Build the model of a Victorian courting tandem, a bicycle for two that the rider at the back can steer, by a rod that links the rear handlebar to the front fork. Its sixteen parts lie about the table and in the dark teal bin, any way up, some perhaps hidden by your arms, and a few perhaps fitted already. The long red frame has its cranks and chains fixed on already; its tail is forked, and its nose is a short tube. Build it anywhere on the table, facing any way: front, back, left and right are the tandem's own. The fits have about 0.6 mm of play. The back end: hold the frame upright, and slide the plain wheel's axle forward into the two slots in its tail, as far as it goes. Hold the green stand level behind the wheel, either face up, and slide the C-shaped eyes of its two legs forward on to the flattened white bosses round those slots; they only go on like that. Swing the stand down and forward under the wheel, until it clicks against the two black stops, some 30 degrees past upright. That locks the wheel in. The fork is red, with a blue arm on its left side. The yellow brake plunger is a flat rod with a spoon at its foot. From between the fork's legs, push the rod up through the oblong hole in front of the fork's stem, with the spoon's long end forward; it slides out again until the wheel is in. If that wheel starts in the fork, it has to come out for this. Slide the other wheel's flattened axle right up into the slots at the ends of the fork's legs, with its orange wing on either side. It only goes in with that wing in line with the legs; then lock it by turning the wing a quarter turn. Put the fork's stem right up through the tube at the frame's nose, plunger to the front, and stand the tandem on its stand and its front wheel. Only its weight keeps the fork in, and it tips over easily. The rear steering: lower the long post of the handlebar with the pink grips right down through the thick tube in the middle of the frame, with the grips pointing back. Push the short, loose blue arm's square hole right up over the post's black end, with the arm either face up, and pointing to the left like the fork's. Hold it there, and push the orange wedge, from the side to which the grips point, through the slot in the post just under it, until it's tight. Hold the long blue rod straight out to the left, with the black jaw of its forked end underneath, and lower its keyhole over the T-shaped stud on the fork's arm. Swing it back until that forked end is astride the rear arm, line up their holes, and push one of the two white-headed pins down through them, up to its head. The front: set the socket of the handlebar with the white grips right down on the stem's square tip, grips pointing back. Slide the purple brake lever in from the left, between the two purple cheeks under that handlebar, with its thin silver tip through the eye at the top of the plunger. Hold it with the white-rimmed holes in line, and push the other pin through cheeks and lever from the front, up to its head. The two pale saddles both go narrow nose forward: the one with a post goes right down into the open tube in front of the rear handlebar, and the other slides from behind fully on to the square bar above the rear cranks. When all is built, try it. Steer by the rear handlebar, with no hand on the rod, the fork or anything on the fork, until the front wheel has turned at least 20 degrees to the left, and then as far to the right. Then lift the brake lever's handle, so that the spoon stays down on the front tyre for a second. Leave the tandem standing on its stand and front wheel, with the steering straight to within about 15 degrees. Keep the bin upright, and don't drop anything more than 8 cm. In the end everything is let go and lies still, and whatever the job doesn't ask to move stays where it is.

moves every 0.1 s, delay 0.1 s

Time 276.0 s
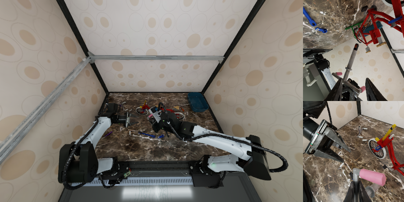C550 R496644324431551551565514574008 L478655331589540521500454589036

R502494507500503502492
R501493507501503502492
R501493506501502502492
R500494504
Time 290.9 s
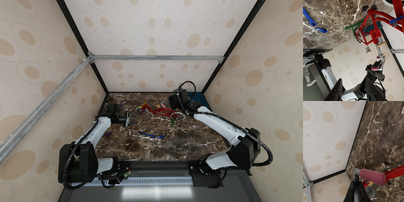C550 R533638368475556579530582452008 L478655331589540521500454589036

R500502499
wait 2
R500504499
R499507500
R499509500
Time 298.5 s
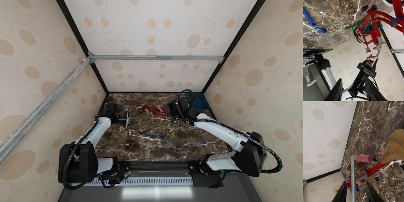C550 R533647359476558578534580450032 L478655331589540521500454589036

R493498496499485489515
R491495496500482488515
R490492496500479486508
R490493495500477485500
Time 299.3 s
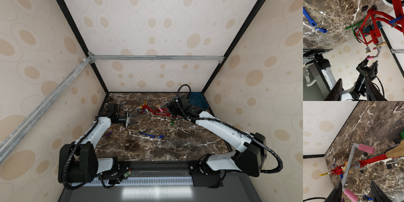C550 R530646354467567567568566467046 L478655331589540521500454589036

R492502492499473484500
R491501491499472485500
R491502491499472485500
R492503490499472486500
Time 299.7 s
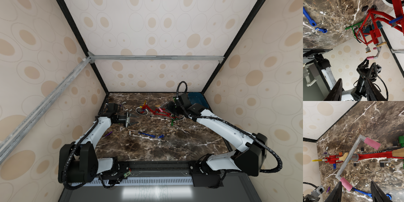C550 R529645351463572559581556483046 L478655331589540521500454589036

R492504489499472486500
R492504488499471487500
R492505488499471487500
R492506488499471488500
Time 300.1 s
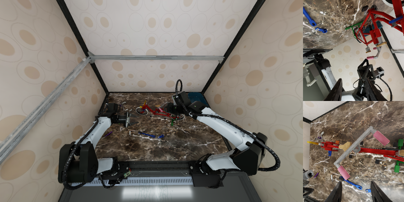C550 R528645347460577550589545504046 L478655331589540521500454589036

R492507488499471488500
R492508488500471488500
R492509488500472489500
R492509489500475491500
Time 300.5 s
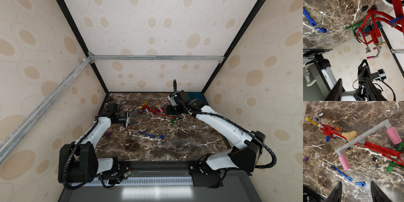C550 R527647343459582541591533527046 L478655331589540521500454589036

R492509491499478492500
R492508492499481494500
R491507493499482494500
R491507492499482495500
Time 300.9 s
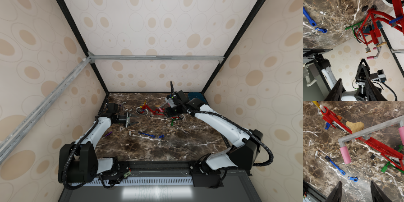C550 R527649341460585534587524543046 L478655331589540521500454589036

R490507493499483495500
R491506495498487497500
R492504497498491499500
R492502498497494501500
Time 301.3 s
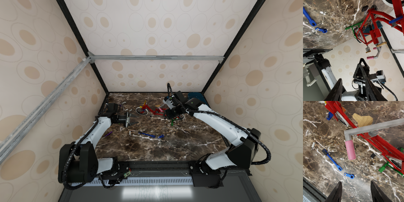C550 R527651339461587530583518553046 L478655331589540521500454589036

R492501499497495502500
R492501499497496502500
R492501499497497502500
R494501500498497501500
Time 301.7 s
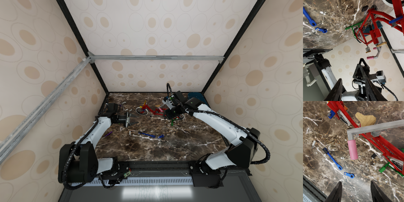C550 R526651339460587529581519556046 L478655331589540521500454589036

R496501499
hold
hold
hold
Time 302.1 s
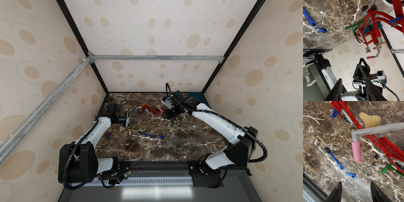C550 R525651339459587526580521557046 L478655331589540521500454589036

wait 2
R499505496501494497500
R497510492501486493500
R496516489502480490500
R496519487502477488500
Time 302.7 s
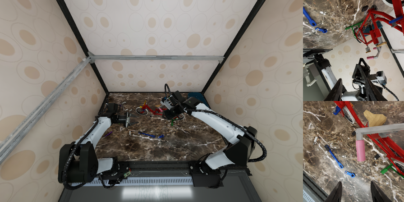C550 R524652337460588524576518563046 L478655331589540521500454589036

R498521486502476487500
R499521486502476487500
R501523487503476486500
R502524488503476486500
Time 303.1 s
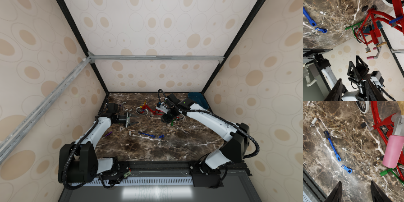C550 R521659333465593515558509581046 L478655331589540521500454589036

R503526488503476485500
R504528487503476484500
R505529487502476484500
R507530486502476483500
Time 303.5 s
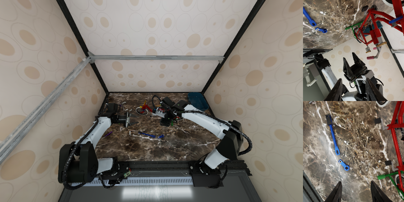C550 R519666329473596510536500593046 L478655331589540521500454589036

R509531485502476483500
R511531484501476483500
R513532483500476482500
R515533484500476482500
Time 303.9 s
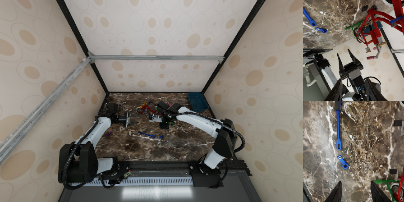C550 R518671326481598508516495599046 L478655331589540521500454589036

R516533483499476482500
R517531482499477482500
R517528484499478483500
R518526484498479483500
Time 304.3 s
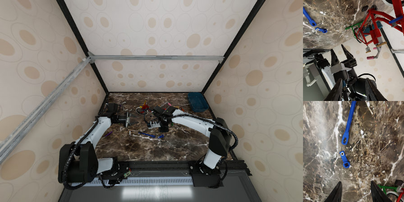C550 R519678322491599506491493599046 L478655331589540521500454589036

R518525486498481484500
R519525487498483485500
R519520488498488487500
R518519491498493490500
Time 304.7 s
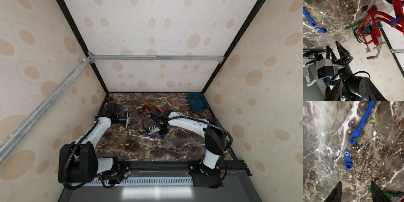C550 R519684319500600505471495595046 L478655331589540521500454589036

R517517494498496492500
R516518494498498492500
R516519495498499493500
R515519495499499493500
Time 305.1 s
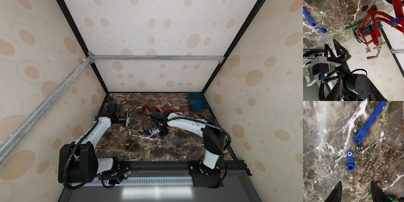C550 R519686319501600505468496595046 L478655331589540521500454589036

R516519495499499493500
R515516495499500493500
R514513495498500493500
R514510495498500494500
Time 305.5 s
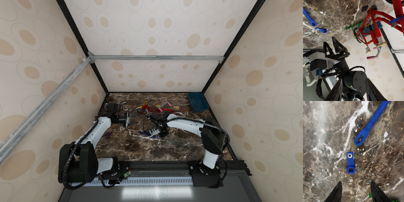C550 R520689319502600505467496594046 L478655331589540521500454589036

R514509495498500494500
R514508495499500494500
R515508495499500494500
R513507495499500494500
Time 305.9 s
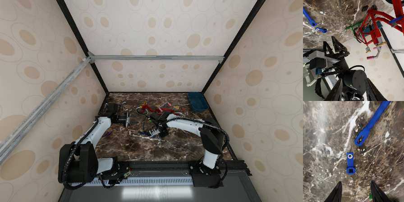C550 R521690318503600505467497594046 L478655331589540521500454589036

R509504496499500496500
R506502498
R504502498
R503501498
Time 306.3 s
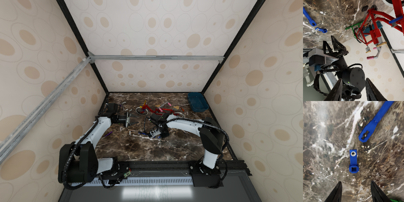C550 R523691318506600504466498594046 L478655331589540521500454589036

R502500499
hold
hold
hold
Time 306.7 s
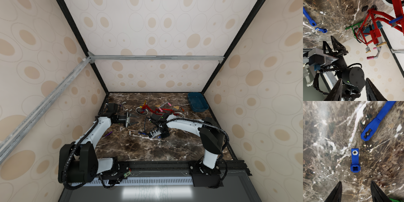C550 R523691318507600504466499594046 L478655331589540521500454589036

hold
R500507500
R501513501
R501518502
R498518504
R496513505
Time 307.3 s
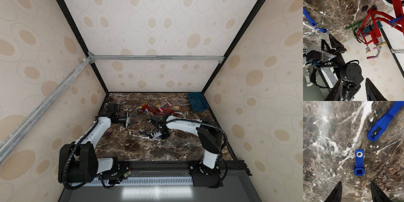C550 R525696316509600502466501594046 L478655331589540521500454589036

R495510506
R496509506
R496508506
R497509506
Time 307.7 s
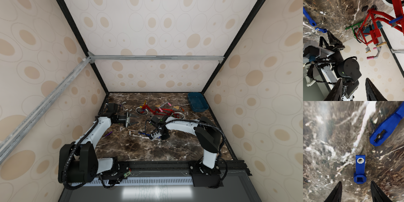C550 R525699317509600503466501594046 L478655331589540521500454589036

R497509506
R497509505
R497506505
R497503505
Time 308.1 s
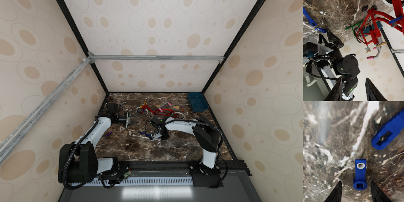C550 R525701317509600503466501594046 L478655331589540521500454589036

R497500504
R497500504
R498500504
R498500504
R498500503
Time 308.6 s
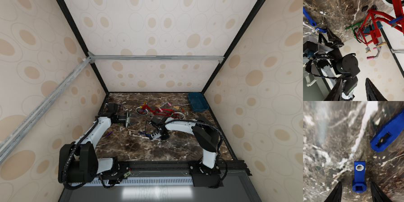C550 R525702317508600503466500594046 L478655331589540521500454589036

R498500502
hold
hold
hold
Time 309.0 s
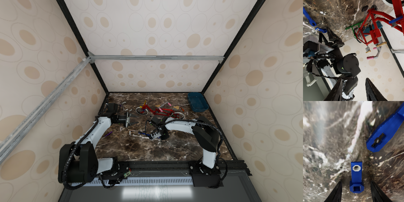C550 R524702318507600504466499594046 L478655331589540521500454589036

hold
R500500500499500499460
R500499500499500499460
R500499500499500499474
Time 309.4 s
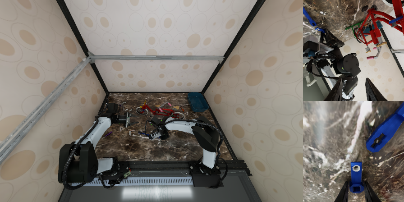C550 R524702318507600504466499594023 L478655331589540521500454589036

R500499500500500499481
R500499500500500499481
R500499500500500500481
R500494500
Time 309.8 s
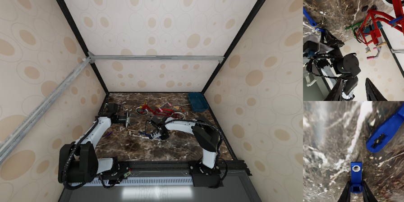C550 R524702318507600504466499594020 L478655331589540521500454589036

R500489500
R500483500
R498478501
R498475502
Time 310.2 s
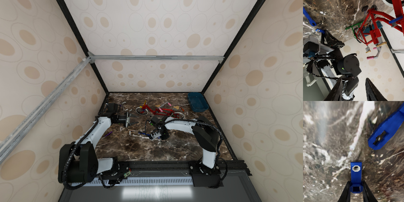C550 R525700317509600502466501594020 L478655331589540521500454589036

R498471502
R498475502
R498479501502500503490
R499484501502500503490
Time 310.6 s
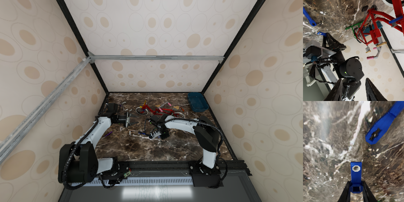C550 R525697318510599501466502594020 L478655331589540521500454589036

R498486502502500503490
R497486503503500503490
R496487503503500504490
R496488503503500504490
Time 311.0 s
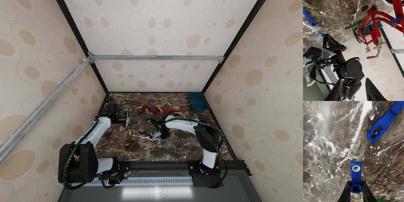C550 R525695317510599502466502594020 L478655331589540521500454589036

R497492502502500503490
R499497501
hold
hold
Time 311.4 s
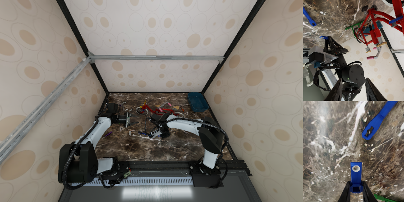C550 R524693318507600504466499594020 L478655331589540521500454589036

hold
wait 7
R498501501502501501490 L502499503501502502500
R495500502504501503490 L504498505502504504500
R492499504507502506490 L505497508505506507500
